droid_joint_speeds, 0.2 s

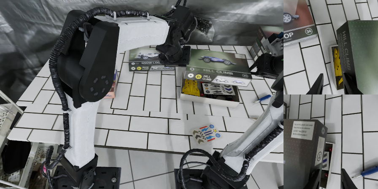R joints -42 104 82 -51 -31 -32, 351 -393 128, 53 21 -82, -2 -97 -26, 34. L joints -38 113 93 -37 2 -24, 396 -121 127, 41 -36 -84, -30 -92 25, 33. Camera -107 3 549, 63 3 -77, 3 -100 -2

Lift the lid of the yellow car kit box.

[0.07, 0.09, 0.30, -0.15, 0.01, 0.10, 0.64, 0.06, 0.12, 0.34, -0.25, 0.03, 0.05, 0.64]
